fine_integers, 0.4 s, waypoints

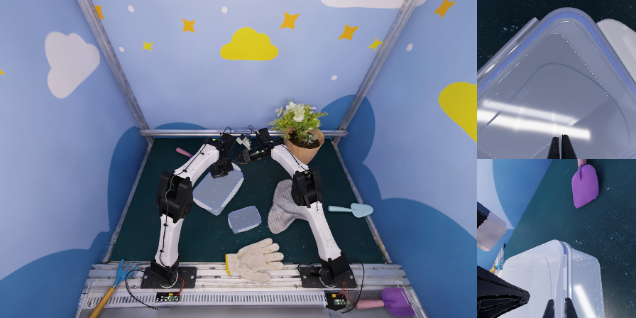R 489 55 114, -7 90 -43, 56 -32 -77, 4. L 408 113 101, 14 -6 -99, 28 -96 9, 0. Camera -124 52 876, 64 -1 -77, 0 -100 1
48948,5517,11421,-19219,-6409,-3042,373,40834,11258,10106,30284,4430,1963,0

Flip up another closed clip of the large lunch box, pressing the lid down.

48748,5318,10221,-19628,-6206,-2824,3422,39631,11660,7511,30850,4410,610,0
